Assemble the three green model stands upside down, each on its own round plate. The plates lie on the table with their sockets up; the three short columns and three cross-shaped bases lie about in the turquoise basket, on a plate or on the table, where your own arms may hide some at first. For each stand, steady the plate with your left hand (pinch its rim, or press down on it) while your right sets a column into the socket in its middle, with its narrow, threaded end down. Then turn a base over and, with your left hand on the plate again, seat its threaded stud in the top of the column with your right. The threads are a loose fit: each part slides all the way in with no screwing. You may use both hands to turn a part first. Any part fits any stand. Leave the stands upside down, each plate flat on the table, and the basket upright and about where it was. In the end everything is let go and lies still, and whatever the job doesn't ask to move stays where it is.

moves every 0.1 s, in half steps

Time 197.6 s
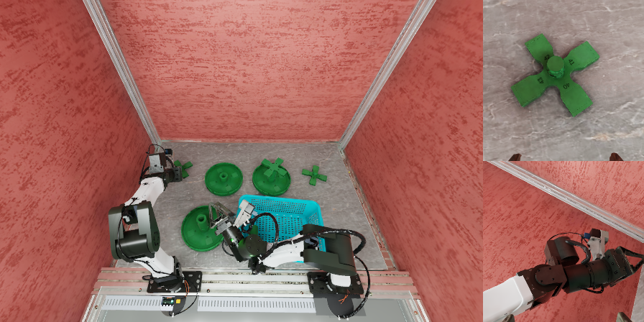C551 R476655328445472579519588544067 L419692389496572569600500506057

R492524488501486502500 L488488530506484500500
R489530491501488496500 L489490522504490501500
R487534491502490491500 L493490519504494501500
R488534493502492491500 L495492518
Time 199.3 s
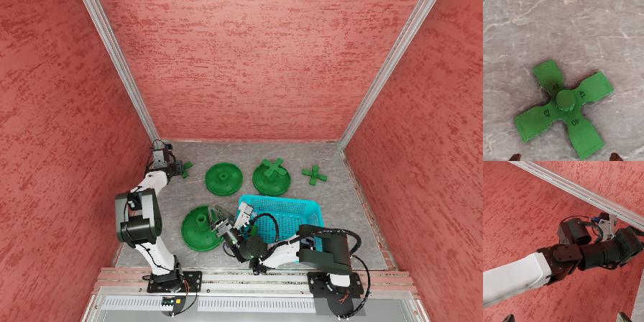C551 R475659326441472576517587546067 L416697401492570571599500512057

L484604594500500500500
L490582577
L493556566504502501500
L497526549
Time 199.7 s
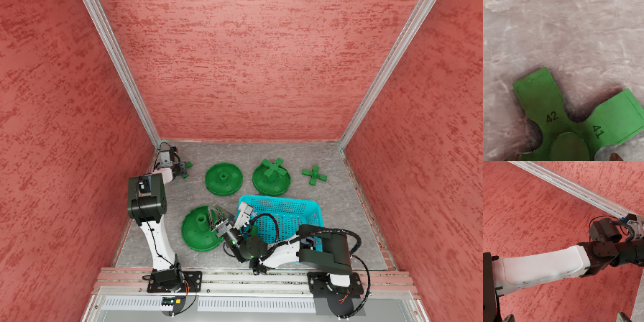C551 R475659326441472576517587546067 L414713412492572569599500512057

L496512538504500501500
L499506519
L500506508
L500506500
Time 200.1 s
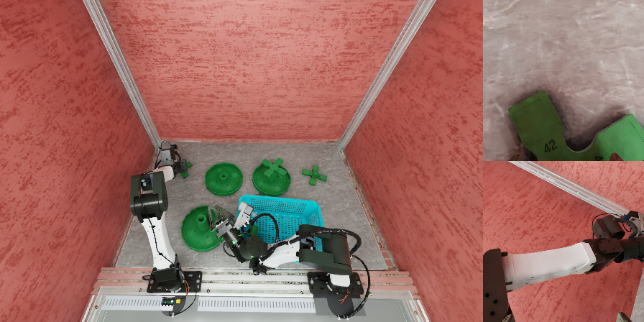C551 R475659326441472576517587546067 L414714416492570571599500512057

L501506498
L501508498
L501508498
L501508498
L499506498
L499504498
hold
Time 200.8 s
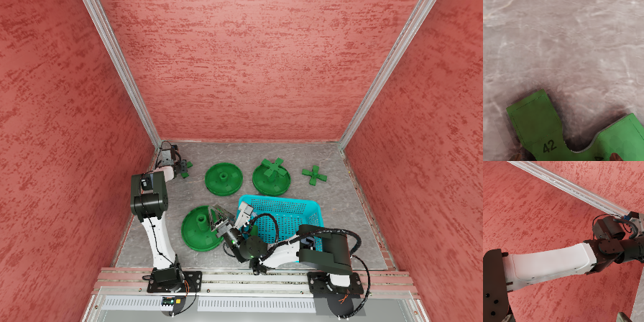C551 R475659326441472576518587546067 L414714416492570571599500512057

hold
hold
L499502498500500500460
L499500498500500500460
L499502498500500500461
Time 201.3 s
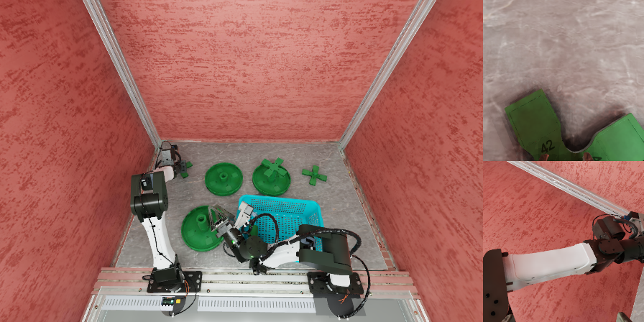C551 R475659326441472576518587546067 L414714416492570571599500512023

L499502498500500500477
L499500498500500500477
L499502498500500500477
R489504505499498496520 L501502496498500499490
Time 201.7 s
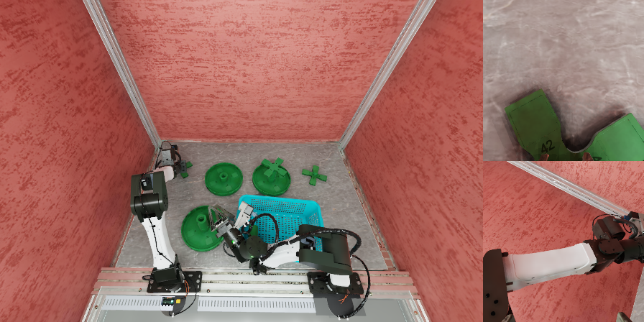C551 R475659326441472576518587546071 L414714416492570571599500512023

R478506510498494492520 L502500491
R464492537499496496511 L501486489493500498490
R454476560500498500500 L502470485491500498490
R460476552 L520438468487498477490
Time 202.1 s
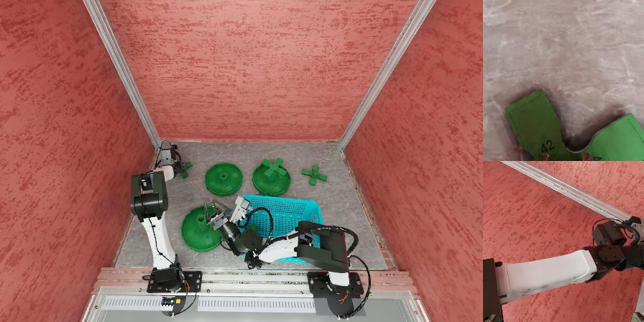C551 R471656333443472577518587546086 L414714416492572569599499512023

R473488530500496500500 L541406452483496455490
R483502505499494498500 L560376430484492434490
R485504498498494499500 L572354422487488421490
R486502495498494501500 L576350413486484412490
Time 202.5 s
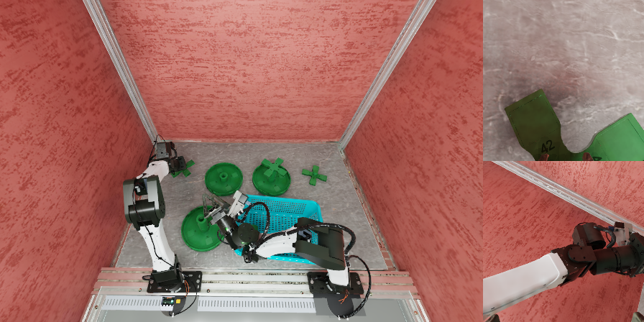C551 R470656336444472578520587545086 L422700407510577563595473518023

R486498495498494501500 L580358407485482407490
R489496497 L586368404482482403490
R489496497 L586370400481482401490
R491498496 L586370398479482402490
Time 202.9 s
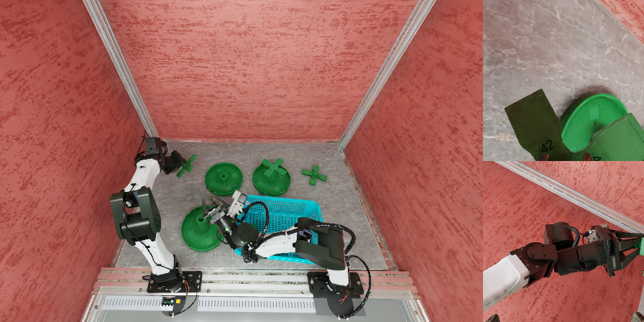C551 R469656336443473577519587545086 L431682396535571561573438530023

R495498497 L585372396479484400490
L587374393476486399490
L587376393476488399490
L587376393476492399490
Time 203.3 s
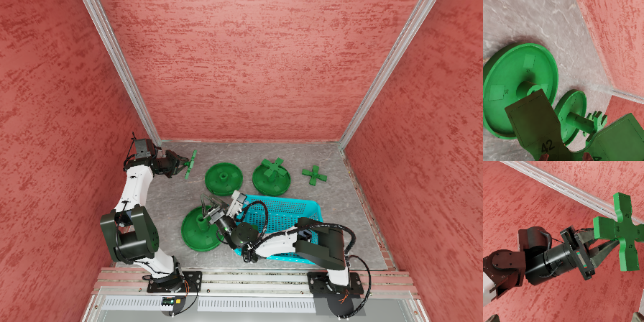C551 R468656336442473576518587545086 L441665383557555561535416542023

L586376391477494401490
L581392393480500410490
L577408394482506420490
L558432416488508441490
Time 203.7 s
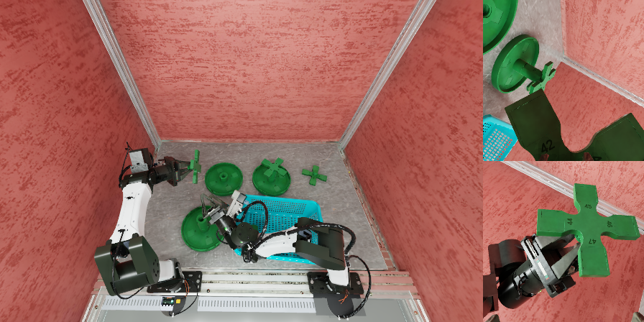C551 R468656336442473576518587545086 L452653368573535559499415552023

L541450437493510460490
L525462462498508476490
L516474475500508485490
L513478480502506491490
